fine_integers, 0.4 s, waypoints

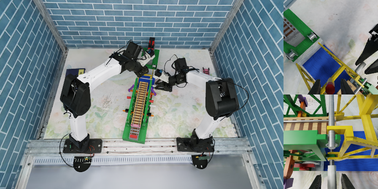R 335 -106 105, 12 75 -65, 98 -18 -3, 30. L 390 -32 189, 38 -54 -75, -83 -56 -1, 31. Camera -171 13 890, 49 -3 -87, -1 -100 2
33514,-10597,10458,-18796,-15462,-8420,3040,38957,-3196,18881,23580,-12574,9023,3092

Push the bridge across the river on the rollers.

33078,-13729,13656,-18754,-15533,-8633,3072,37277,-735,22401,23518,-12474,9020,3080
